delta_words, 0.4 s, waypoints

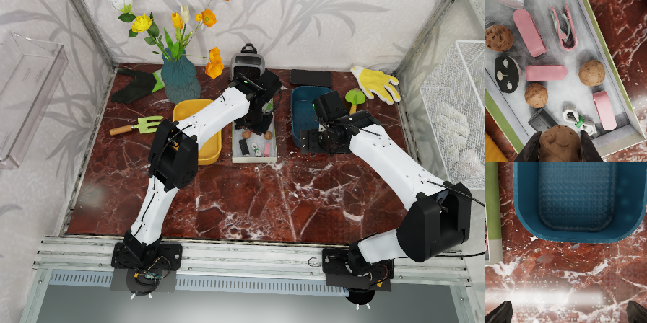R 235 750 436, 2 93 37, 100 -2 0, 91. L 45 795 526, 11 97 23, 91 -1 -41, 30. Camera 891, 1 89 45, 100 -1 0

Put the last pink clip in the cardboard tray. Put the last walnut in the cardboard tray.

R right 12 up 10 near 1 tipaway 2 cw 1 tipleft 1 open 1 L right 25 down 59 away 13 tipaway 1 cw 5 tipright 1 close 30
